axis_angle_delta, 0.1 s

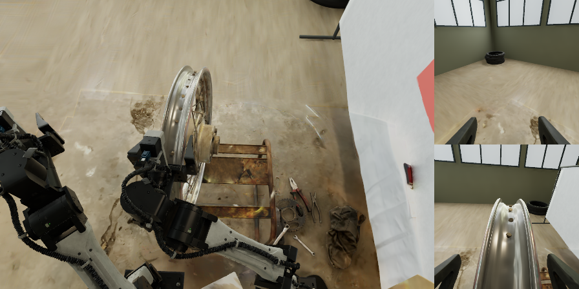R 280 126 801, 100 -9 0, -9 -99 5, 93. L 285 443 832, 82 57 -1, 57 -82 -1, 65. Camera -17 7 1316, 49 2 -87, 4 -100 0

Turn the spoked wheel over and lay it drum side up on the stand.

right position: 0.8 -0.4 0.1; rotation: 0.63 0.23 0.75 2.6; gripper: 9.4
left position: 0.0 0.0 0.0; gripper: 6.6
